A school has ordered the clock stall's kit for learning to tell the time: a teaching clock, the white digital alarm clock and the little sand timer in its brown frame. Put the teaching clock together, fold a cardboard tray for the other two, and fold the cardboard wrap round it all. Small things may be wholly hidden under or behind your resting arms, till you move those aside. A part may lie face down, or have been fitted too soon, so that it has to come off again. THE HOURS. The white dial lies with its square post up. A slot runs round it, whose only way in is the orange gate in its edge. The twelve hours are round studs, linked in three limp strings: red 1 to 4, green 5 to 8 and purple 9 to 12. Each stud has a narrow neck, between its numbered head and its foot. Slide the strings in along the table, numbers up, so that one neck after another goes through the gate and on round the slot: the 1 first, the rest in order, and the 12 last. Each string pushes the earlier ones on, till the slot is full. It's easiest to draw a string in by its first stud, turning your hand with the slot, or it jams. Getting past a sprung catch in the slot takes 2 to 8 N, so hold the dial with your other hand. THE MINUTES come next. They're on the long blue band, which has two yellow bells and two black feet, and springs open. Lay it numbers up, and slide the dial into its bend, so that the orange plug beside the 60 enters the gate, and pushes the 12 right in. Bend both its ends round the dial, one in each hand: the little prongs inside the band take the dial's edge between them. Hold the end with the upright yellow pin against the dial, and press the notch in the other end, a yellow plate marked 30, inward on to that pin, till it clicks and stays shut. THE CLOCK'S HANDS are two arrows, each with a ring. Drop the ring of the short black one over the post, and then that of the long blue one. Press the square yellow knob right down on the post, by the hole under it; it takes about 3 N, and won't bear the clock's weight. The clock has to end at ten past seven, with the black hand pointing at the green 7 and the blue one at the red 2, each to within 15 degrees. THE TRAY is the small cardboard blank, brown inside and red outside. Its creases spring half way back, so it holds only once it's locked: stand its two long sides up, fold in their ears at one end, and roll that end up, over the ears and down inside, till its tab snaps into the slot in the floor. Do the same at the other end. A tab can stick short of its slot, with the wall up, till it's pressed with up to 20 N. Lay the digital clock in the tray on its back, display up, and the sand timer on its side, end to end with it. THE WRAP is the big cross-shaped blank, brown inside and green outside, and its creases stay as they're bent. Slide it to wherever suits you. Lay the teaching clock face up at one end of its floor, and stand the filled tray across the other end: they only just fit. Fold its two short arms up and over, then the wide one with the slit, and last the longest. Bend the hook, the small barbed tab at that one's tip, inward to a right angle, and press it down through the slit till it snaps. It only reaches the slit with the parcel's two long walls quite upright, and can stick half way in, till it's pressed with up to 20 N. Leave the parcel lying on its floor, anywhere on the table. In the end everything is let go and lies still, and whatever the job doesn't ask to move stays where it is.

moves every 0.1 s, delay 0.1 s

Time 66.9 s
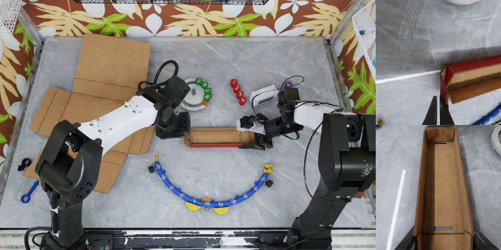C566 R540713332425566499498500600060 L493705331532595503595468501000

R504507499501500496500 L485504492497500506500
R504506499501500496500 L490505492497500505500
R504506499501500496500 L494503495498500503500
R504506499501500496500 L498501498
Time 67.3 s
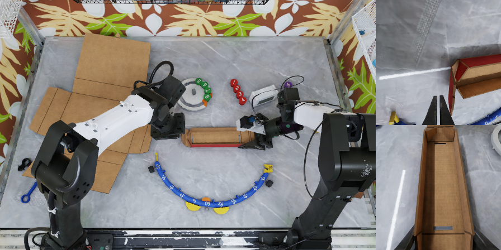C566 R540713332425566499498500600060 L490706329527596500596473502000

R504506499501500496500 L500500500
R504506499501500496500
R504506499501500496500
R504507499501500496500
R504506499501500496500
R504507499501500496500
R504507499501500496500 L506497503
R504506499501500496500 L510495505
R504506499501500496500 L516493505
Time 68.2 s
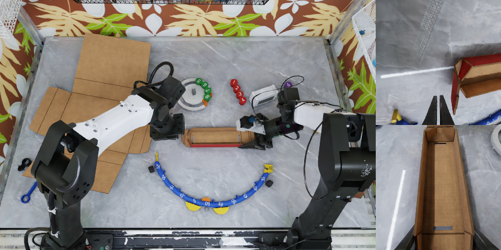C566 R540713332425566499498500600060 L490705329527596500596473502000

R504506500501500496500 L521494505500500498500
R504506499501500496500 L523500500499500498500
R504506499501500496500 L523507497497500498500
R504507499501500496500 L520511497496499499514
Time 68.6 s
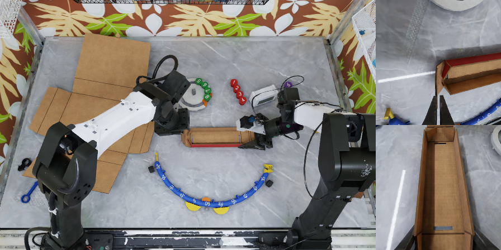C566 R540713332425566499498500600060 L495701331530595504596470500000

R504506499501500496500 L519512499496499499508
R504506499501500496500 L517513500497499498512
R504506499501500496500 L515514500497499497505
R504506499501500496500 L514516500497499497512
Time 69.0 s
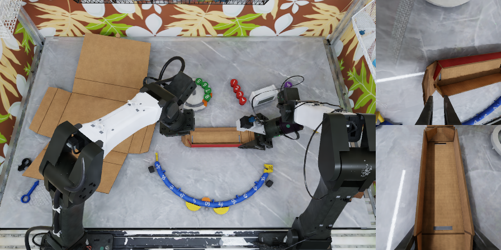C566 R540713332425566499498500600060 L498702331531595503595469500016

R504507499501500496500 L514518500497499497508
R504507499501500496500 L512519499497499498505
R504506499501500496500 L512520499497500498500
R504506499501500496500 L511521498497500498500
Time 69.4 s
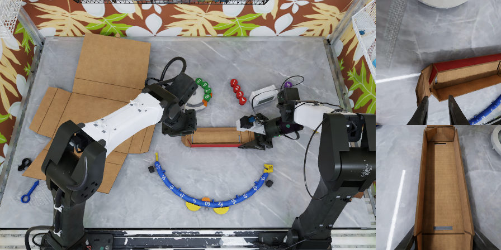C566 R540713332425566499498500600060 L500703332532595503595468501022

R504507499501500496500 L510521497497500498500
R504507499501500496500 L508519496497500499500
R504506499501500496500 L507516497497500499500
R504507499501500496500 L507515497497500499500
